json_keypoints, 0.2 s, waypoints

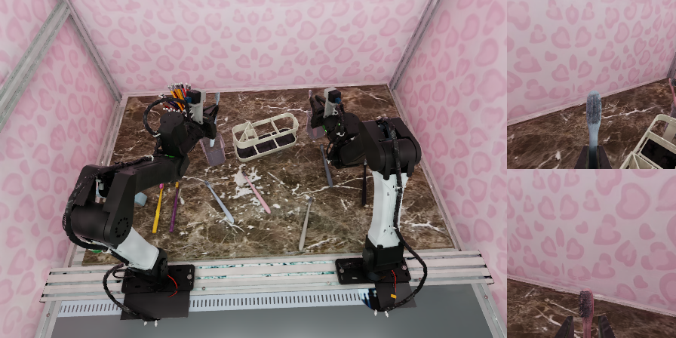R 536 -198 150, 92 36 13, 37 -93 -1, 18. L 439 132 225, 86 -50 -7, -50 -86 6, 6. Camera -176 21 847, 53 0 -85, -4 -100 -2
{"right": {"points": [424.9, -241.4, 134.4, 528.7, -180.3, 150.6, 542.6, -215.8, 150.3]}, "left": {"points": [335.9, 192.8, 232.9, 432.7, 121.1, 225.6, 445.6, 143.4, 223.9]}}

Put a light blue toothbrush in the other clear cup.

{"right": {"points": [424.9, -241.3, 134.4, 528.6, -179.9, 150.6, 542.8, -216.3, 150.4]}, "left": {"points": [338.3, 195.0, 199.1, 433.7, 121.5, 202.4, 444.6, 138.3, 201.9]}}
